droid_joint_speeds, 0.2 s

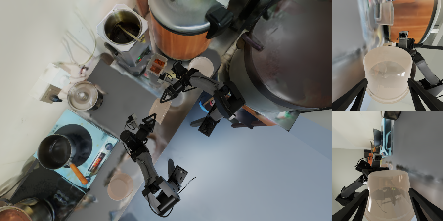R joints -16 93 52 -40 -73 3, 312 -150 142, 32 91 -27, 0 -29 -96, 87. L joints -19 100 48 16 68 -57, 302 -36 138, -3 -97 -23, 2 -23 97, 88. Camera 205 -9 1055, 7 -11 -99, -85 -53 0

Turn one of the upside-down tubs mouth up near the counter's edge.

[-0.11, -0.41, -0.24, 0.00, 0.53, 1.53, 0.06, -0.30, -0.18, 0.20, -0.92, -0.63, -0.93, 0.05]
